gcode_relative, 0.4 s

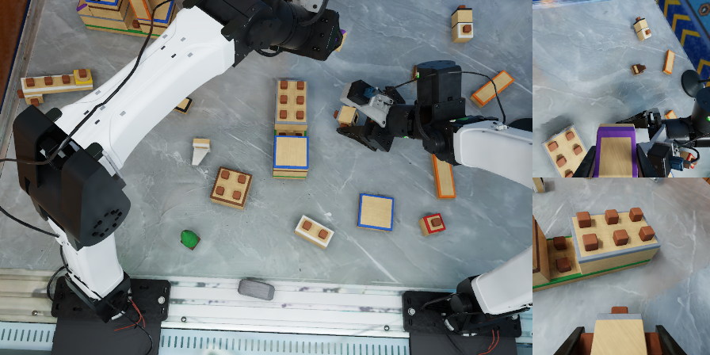R 348 -107 53, 35 72 -59, 93 -31 17, 54. L 394 -41 232, 41 -57 -71, -50 -79 35, 31. Camera -30 42 792, 32 0 -95, 4 -100 1

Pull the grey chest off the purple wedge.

T1 G91 G1 X-0.7 Y-0.2 Z0.2 A0.0 B0.0 C0.0 S13.5
T2 G91 G1 X13.9 Y15.8 Z-36.3 A9.9 B6.9 C10.2 S0.0
